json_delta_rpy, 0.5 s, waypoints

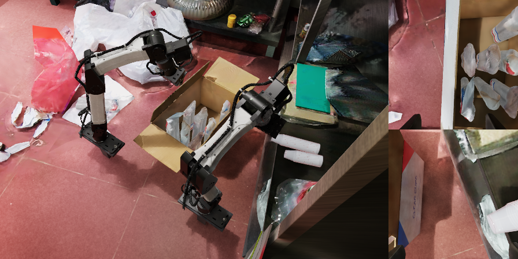R 272 -322 461, 48 0 -88, -2 -100 -1, 94. L 292 68 412, 36 3 -93, -4 -100 -5, 58. Camera -335 -450 1314, 44 30 -84, 57 -82 1

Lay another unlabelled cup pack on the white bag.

{"right": {"position": {"x": 0.0, "y": 0.1, "z": 0.1}}, "left": {"position": {"x": 6.4, "y": -105.5, "z": -47.7}, "rotation": {"roll": -8.2, "pitch": 5.6, "yaw": -3.9}, "grip": 0.60}}
